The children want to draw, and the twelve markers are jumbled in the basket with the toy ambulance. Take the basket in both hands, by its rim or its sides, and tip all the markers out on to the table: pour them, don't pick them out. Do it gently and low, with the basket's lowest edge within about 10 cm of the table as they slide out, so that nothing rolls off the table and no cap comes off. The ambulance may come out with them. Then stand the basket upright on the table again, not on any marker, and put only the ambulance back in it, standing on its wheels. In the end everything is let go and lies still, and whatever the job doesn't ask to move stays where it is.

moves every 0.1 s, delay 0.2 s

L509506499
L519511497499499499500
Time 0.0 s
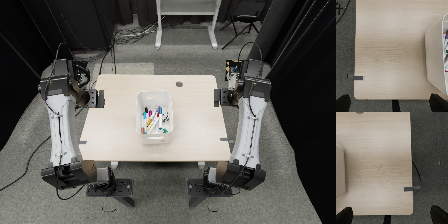C557 R570650362498588547600502500092 L431652360503591542600495503092

L530517495498498499486
L534517493499496498486
L530515492500494499493
L529515492500492498490
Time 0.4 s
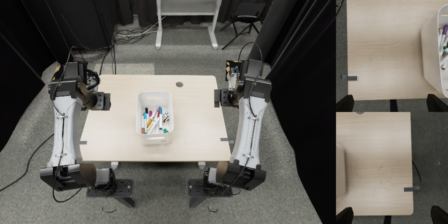C557 R570650362498588547600502500092 L440658360506592539600494499079

L529516493500492499490
L528517494500492499495
L529518494499492499490
L530518494500491498490
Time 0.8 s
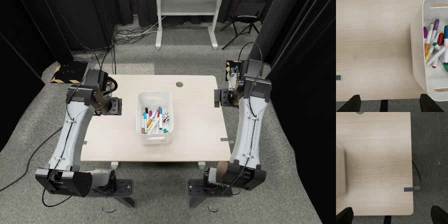C557 R570650362498588547600502500092 L452664358506593537600493501069

L528516494500491498500
L524517495500491498490
L520516496500492499490
L517516497500493499495
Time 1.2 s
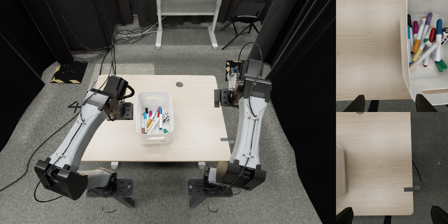C557 R570650362498588547600502500092 L463671356507593536600491504054

L514514498500494500500
L508510500500495500500
L504511501500496501491
L502511501500497501491
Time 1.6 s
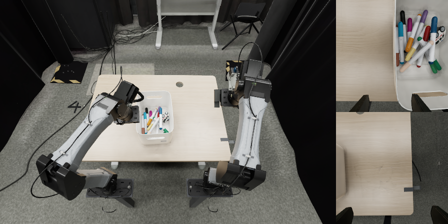C557 R570650362498588547600502500092 L468675355506593535599490507050

L502512500
L502511500
L502511500
L502511500
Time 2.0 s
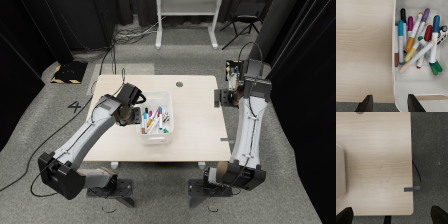C557 R570650362498588547600502500092 L469678355506593535599490509041

L502511500
L501507500
L500504500
hold
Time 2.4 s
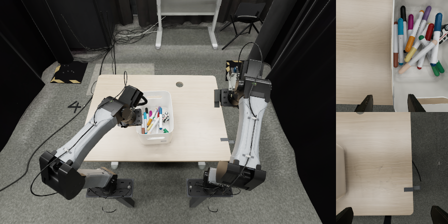C557 R570650362498588547600502500092 L469681355506594535599491509041

L500502501
hold
hold
hold
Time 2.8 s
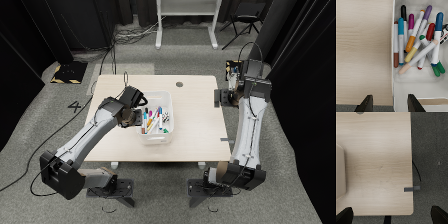C557 R570650362498588547600502500092 L469681355505594535599491510041

hold
hold
hold
hold
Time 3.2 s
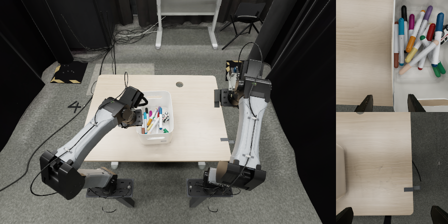C557 R570650362498588547600502500092 L469681355505593535599491510041

hold
L501510504500500500494
L501519508500500500494
L500527509498500501492
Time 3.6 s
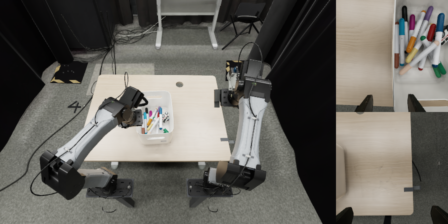C557 R570650362498588547600502500092 L470682356505593536599491510038

L499529509497500501494
L499529510498500501492
L497528510498500501494
L496519506
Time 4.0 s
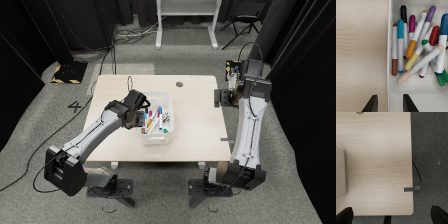C557 R570650362498588547600502500092 L471691360505593537599491511027

L496510502
L497502501499501500476
L498500502499501500476
L498501502499501500494
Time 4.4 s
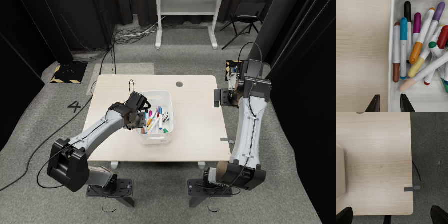C557 R570650362498588547600502500092 L471696361504593535599492511006

L498500502
L498500501
L498500502
R495503502498499500500 L498498504500506499498
R490507504497499501500 L497496507500510499498
R483512508494498501493 L497496510500518499498
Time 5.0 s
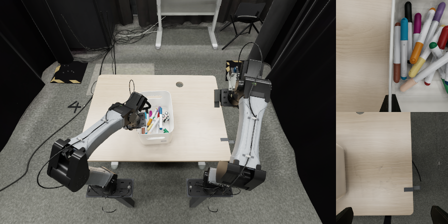C557 R569650362498588547600502500092 L471696361504593535599492511003

R480517510491498502493 L498496513500523499498
R477521511489498502492 L501495515500528498498
R477520511490499501495 L504495516500532498498
R477518511491499501493 L508495517500534498498
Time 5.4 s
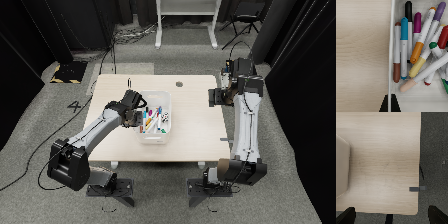C557 R562655365493592539600505507084 L467696364508594534600493497003

R477517511491499501494 L511495517500535498498
R477517512490499501492 L514495517500536497498
R476515513491499501495 L515495516500536497498
R476512515493499501493 L516495515500536496498
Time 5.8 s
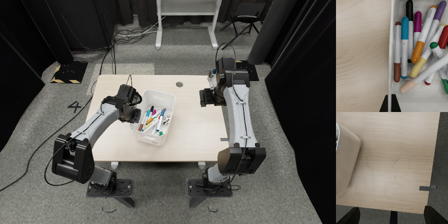C557 R553663367491596526599507511074 L467696369516594530596493471003

R476510515494499501495 L517495514500536496498
R476511515493499501493 L518495515501536495498
R475512515493499502495 L520495515501535495498
R474513515493499502493 L521494514501535494498
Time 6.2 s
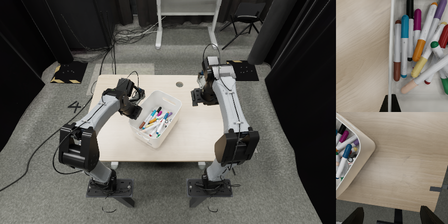C557 R545669371489598515599509514065 L469696374523595522583493445003

R473512514493498502495 L523494514501534494498
R481506511496499502500 L519494509501526493498
R483505509496500502495 L520494509501525493498
R484505508496500502500 L522494509500526493498
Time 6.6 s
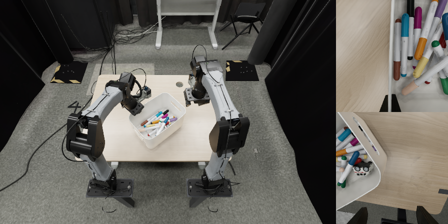C557 R537675374490599505598509517059 L472696379527595514565492424003

R485504508498500503500 L520494508500522493498
R488505506497500502500 L521494507500522492498
R490503505 L522494505500522492498
R490504505498501502500 L524494506500522492498
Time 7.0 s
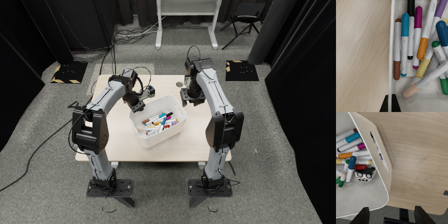C557 R534677375490599500598510517054 L474696382529595508550492414003

R492502504 L521494503500517492498
R493501504 L522494501499515492498
R493501504499501501500 L522494500499515492498
R492502504 L523494501499516492498
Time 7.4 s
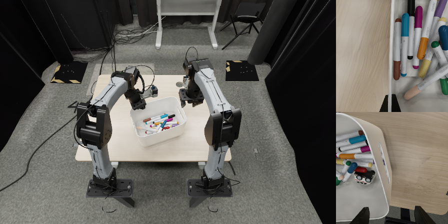C557 R533679375490599498598510516054 L477696384530595504538492408003

R492503504498500501500 L523494500499516491498
R493503503 L523494501498516491498
R494501504 L521494499498513491498
R495499503 L519494498499509491498
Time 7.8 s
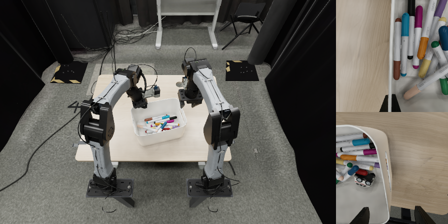C557 R532680376490599496598510516054 L479696386530595500527492404003

R495499503 L517494497499507491498
R495499503 L516494496498505491498
R495499503 L515494496497505492498
R495499503 L515494496497505492498
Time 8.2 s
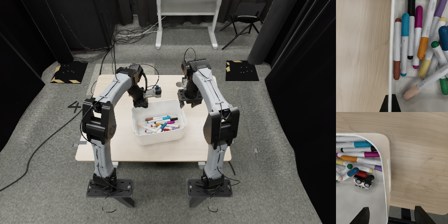C557 R532681376490599496598510516054 L480696386530595499523492403003

R495499503 L516494498498505491498
R496499502 L515494497498504491498
R497498502 L515494497498504491498
R498498501 L515494497498504491498
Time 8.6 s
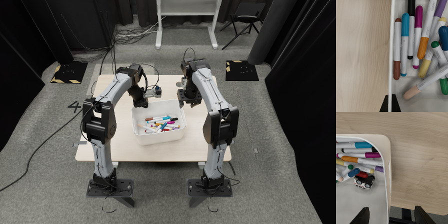C557 R531681376490599496598511516054 L480696386530595499522492403003

R499498501 L515494496498504491498
L515494496497504492498
L515494496497504492498
L515494497498504491498
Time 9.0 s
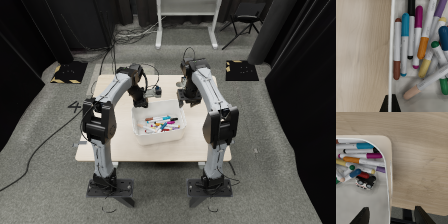C557 R531680376489599496598511516054 L480696386530595499522492403003

R498509502497500499490 L511497498499503496498
R496520502494500499490 L506501498500502500498
R495529502492499498490 L506500498
R495532501491499497494 L506500497
R496533500491499497492 L506501497
R497534500491499497494 L505500497
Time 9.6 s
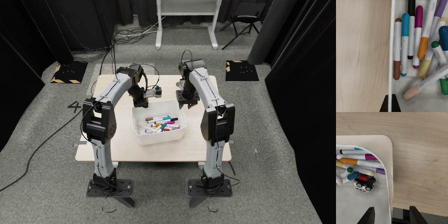C557 R529687377491599489598511516040 L480696386530595499522492403003

R499525499494500498500 L505500497
R501515497496500498500 L505500497
R501507496498500499466 L505500497
R501506497498500499466 L505500497
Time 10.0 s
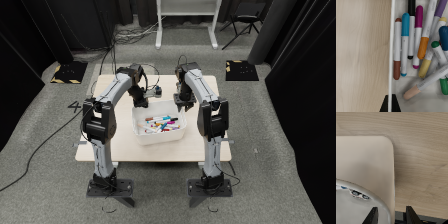C557 R528694378493598483598510516034 L480696386530595499522492403003

R502506497498500499490 L505500497
R500506497 L504501497
R501505497 L505501498
R501506497 L505501498
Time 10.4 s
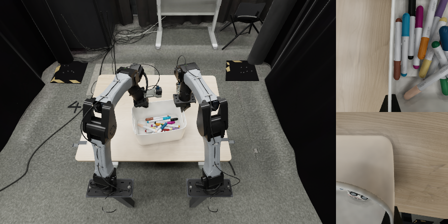C557 R528694378495598483598508518003 L480696386529596500522493403003

R500491499503502502497 L503486500502502500498
R499477502507501502497 L502472502506502500498
R496467505511502503497 L500459507511502500498
R494456510516502504498 L498450510516502499498
R490452513522503505498 L494444514521503499498
R486449514525504505498 L490440516524504499498
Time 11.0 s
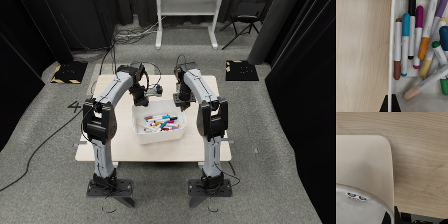C557 R528692380495599487598507518003 L480691388526597503523497403003

R481453517528505505498 L485442519527505500498
R477459518530505506498 L481448521528506500498
R475467516529505506498 L479455518528507501498
R475472511527505505498 L479463512526507500498
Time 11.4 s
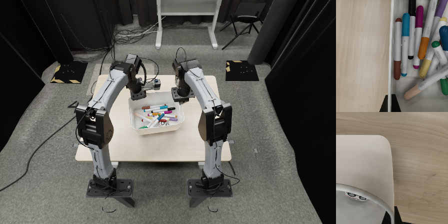C557 R523682386491599512598506518003 L475678395523594527520523405003

R476476510526505504498 L480468510525508500498
R476477510526505504498 L480469510525508500498
R477478510527505504498 L481471508525508500498
R478479509528505503498 L482472507526508500498
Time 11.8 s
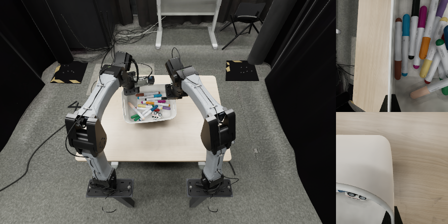C557 R515680393489592538599505516003 L468672401521584550516548414003

R479480508528504503498 L483474505526509499498
R480481508528504502498 L483476503526509499498
R481483507528504501498 L484479502526509499498
R481484506528504501498 L484481501526509499498
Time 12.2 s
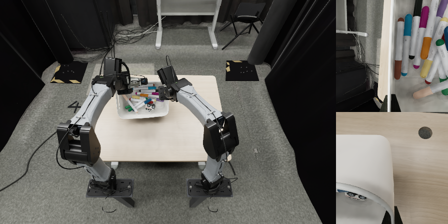C557 R507680398488577562599504514003 L460669406521568570511570429003

R483485506528504500498 L485484500526510498498
R483486505528504500498 L486487499526510498498
R486490505527503499498 L489491498525509498498
R486496505525502499498 L491498496523508499498
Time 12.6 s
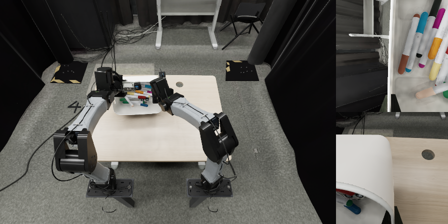C557 R500682403491556582599502510003 L454668409524546586507587452003

R489504505523500499498 L493507495521507500498
R493508505522499499498 L497511494519506500498
R498505504520500499498 L500509496518506500498
R500501504519500498498 L502507496517506499498
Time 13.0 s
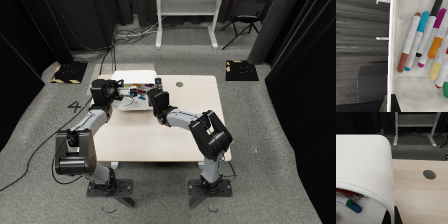C557 R496685407492531595600500509003 L450669409525520595505597478003

R500494505518499498498 L502501497516506499498
R500489506518499498498 L502496498516505500498
R500486507516499498498 L502493500514505500498
R500484508515498497498 L502492502513505500498
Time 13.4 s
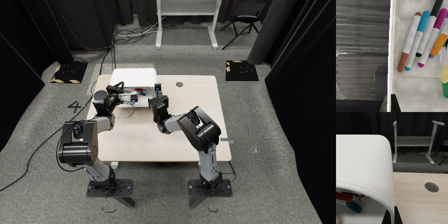C557 R496688409492511599600499508003 L450672409526501597505600498003

R499482510514498498498 L502491504512505500498
R498479512514498498498 L501488505512504500498
R496476513515497498498 L500484505513503500498
R495470514516496498498 L500479506514503501498
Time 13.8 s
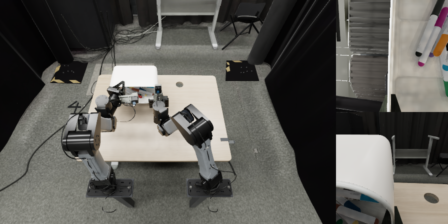C557 R497689412494500600600498506003 L451673410528490596505599509003

R495465513515496498498 L500474506513503501498
R496463511515497498498 L501471505513503501498
R496459509515497498498 L501468504513504501498
R496460508514497498498 L501468503512504501498
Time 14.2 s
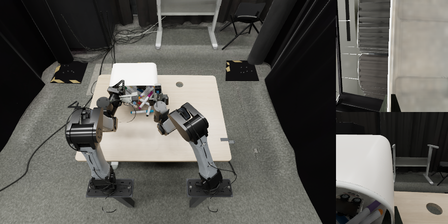C557 R497685416493489599600497507003 L450670412527480594505598519003

R496461507513497498498 L501470503511504501498
R496462506513497498498 L501470502511503501498
R496469504510497498498 L501477502509503502498
R496477502507497498498 L501485501506503502498
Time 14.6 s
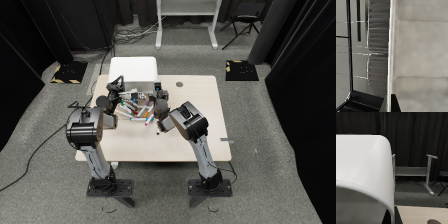C557 R496678418493480598600496506003 L450663413527471592505596529003

R497482500506497498498 L502489500504504502498
R497483500506497499498 L502490500504503502498
R497483500506497499498 L502489500504503502498
R497483500505497499498 L502489500504503502498
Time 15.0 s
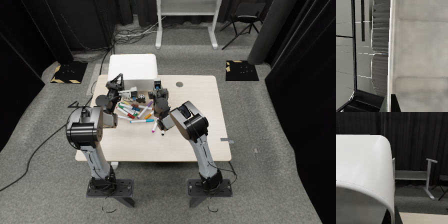C557 R496676419493478597600496506003 L450661413527470591506595530003

R496483500505497499498 L502489500504503502498
R497483500506497499498 L502489500504503502498
R497483500506497499498 L502489500504503502498
R497483500505497499498 L502490500504503502498
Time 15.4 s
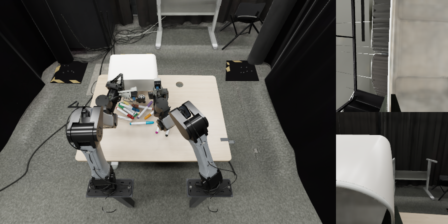C557 R496676419493478597600496506003 L450661413527469591506595530003

R496485500505497498498 L501492500503503502498
R497486499505497498498 L501494499503503502498
R497486499504497498498 L501494499503503502498
R496487499504497498498 L501495498502502502498
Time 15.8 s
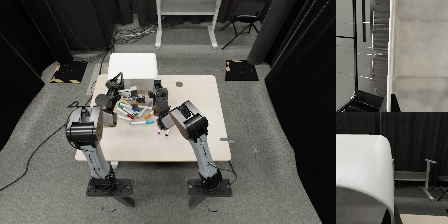C557 R497675419494477597600496505003 L451660414528468591506595531003

R496487500504497498498 L501495498502502502498
R496487500504497498498 L501495498502502502498
R496487500504497498498 L500495498502502502498
R496487500504497498498 L500495498502502502498
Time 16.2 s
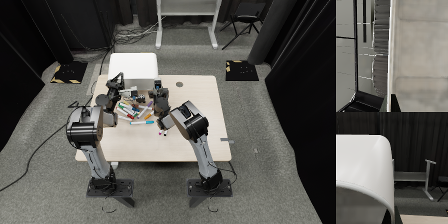C557 R497675419494477597600496505003 L451660414528468591506595532003

R496487500504497498498 L500495498502502502498
R496488499504497498498 L500495498502502502498
R496489499504496499498 L500496498502502502498
R496491499503497499498 L502496498502502502498
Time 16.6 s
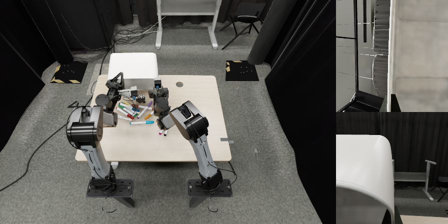C557 R497675419494476597600496505003 L451660414528468590506595532003

R496492499503497499498 L502498498
R496492499502497499498 L502498499
R496493499502497499498 L501498499
R497493498502498499498
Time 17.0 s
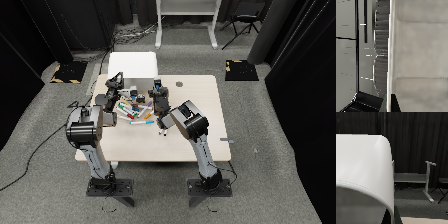C557 R497674419493475597600496506003 L451659414529467590506594533003

R496493498502498499498
R497493498502498499498
R497493498502498499498
R496493498502498499498
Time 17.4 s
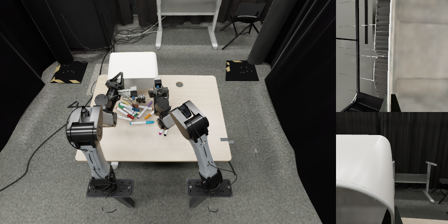C557 R497674419493475597600496506003 L451659414530467590505594533003

R496493498502498499498
R497493498502498499498
R497493498502498499498
R497494498502498499498
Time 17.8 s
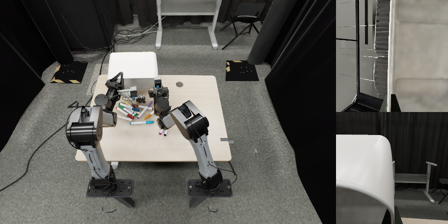C557 R497674419493475597600496506003 L451659414530467589505594533003

R497484500495498499498 L500489505493500500498
R497475502488498500498 L501479510487500501498
R500463500486498501498 L503466509485500501498
R504449497489499502498 L507452504490500501498
R511456494489499503498 L514459502490500502498
R517470493486500503498 L521473502487500502498
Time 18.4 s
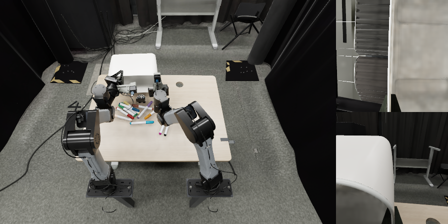C557 R496673421492499600600495508003 L450658419530491595507600508003

R520481491484499503498 L526484503485500502498
R520485491484499504498 L526488502485499503498
R523476488484498504498 L529480497485499503498
R526467485485498504498 L530472493485498503498
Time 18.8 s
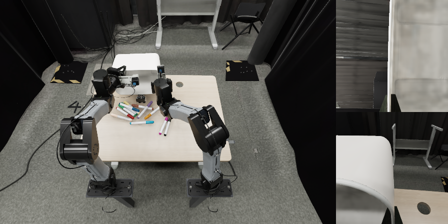C557 R503672419493524597600497508003 L457657421531515594507598482003

R529462480487497503498 L534468486488497502498
R531462478489496503498 L536468481490496502498
R524469482493496503498 L528475482494496502498
R523475481493496503498 L527481481493496502498
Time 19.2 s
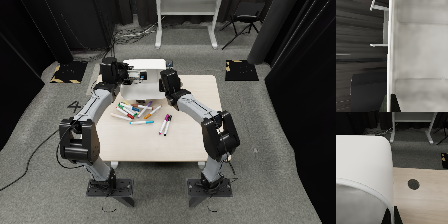C557 R514669413492549587600500510003 L467655419530539587506590457003

R526479478490496502498 L528488478490496502498
R524480478491496502498 L528488479491496501498
R527478479492497501498 L531488480491497501498
R530484477490497501498 L533494479489497501498
